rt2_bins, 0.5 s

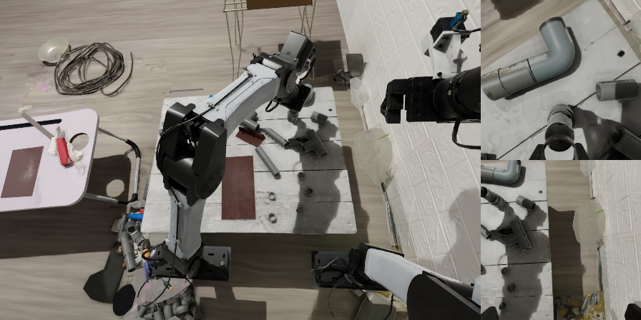R 273 -254 306, 45 1 -89, 0 -100 -1, 95. L 447 -65 107, 39 -24 -89, -53 -85 0, 24. Camera 0 0 700, 39 12 -91, 5 -99 -11

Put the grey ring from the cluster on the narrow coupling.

0 128 128 128 128 128 128 0 128 128 122 128 128 128 199
